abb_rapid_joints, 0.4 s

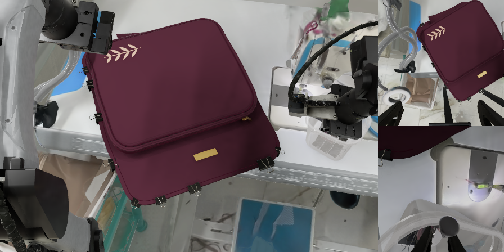R joints 9 103 65 -33 -11 -83, 379 -158 53, 29 24 -92, 95 3 31, 21. L joints 12 76 99 -84 6 11, 275 290 317, 49 0 -87, -1 -100 -1, 93. Camera -211 28 821, 57 10 -82, 17 -99 0
T_ROB_R: MoveAbsJ [8.9,103.0,65.2,-32.9,-11.4,-83.2], vmax, fine, tool0;
T_ROB_R: g_MoveTo 21.4;
T_ROB_L: MoveAbsJ [11.7,76.4,98.7,-83.6,5.8,11.0], vmax, fine, tool0;
T_ROB_L: g_MoveTo 93.2;

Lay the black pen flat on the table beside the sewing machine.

T_ROB_R: MoveAbsJ [8.9,103.1,65.2,-31.6,-11.3,-83.3], vmax, fine, tool0;
T_ROB_R: g_MoveTo 0.0;
